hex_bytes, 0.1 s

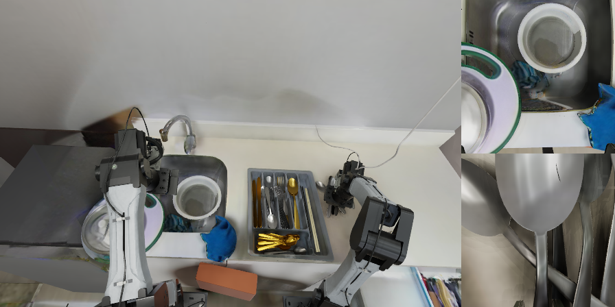R 444 848 434, 8 97 23, 94 0 -33, 20. L -193 584 350, 2 90 43, 100 -1 -3, 92. Camera 877, 2 78 63, 100 -3 0

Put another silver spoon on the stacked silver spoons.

8007F67FC800800800C80800800800800800800000
